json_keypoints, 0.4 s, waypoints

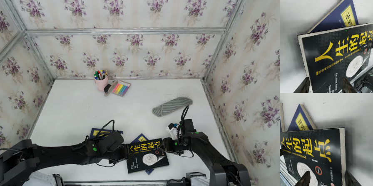R 190 -194 45, 15 59 -79, 5 -80 -59, 49. L 156 -13 47, 18 -58 -80, 7 -80 60, 50. Camera -137 -62 876, 65 -2 -76, -2 -100 1
{"right": {"points": [171.7, -265.2, 139.9, 187.8, -166.2, 65.4, 191.5, -222.0, 24.4]}, "left": {"points": [135.0, 56.8, 142.3, 158.8, -40.5, 67.6, 154.1, 15.2, 26.0]}}

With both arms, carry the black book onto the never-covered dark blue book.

{"right": {"points": [167.7, -262.4, 133.3, 180.4, -157.2, 67.3, 185.0, -208.7, 22.0]}, "left": {"points": [144.0, 48.5, 142.1, 177.0, -54.4, 79.4, 174.3, -3.0, 32.4]}}
